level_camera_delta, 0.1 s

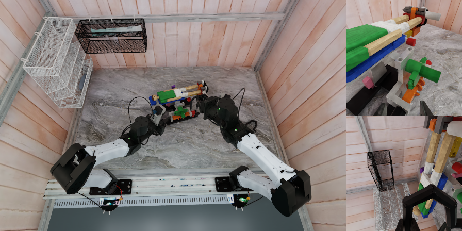R 107 691 477, -51 25 82, 5 96 -26, 8. L -44 806 449, 64 27 72, 75 0 -67, 35. Camera 966, -1 87 49, 100 1 0

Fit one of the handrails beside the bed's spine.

R462479524526505510492 L500500500500500500499
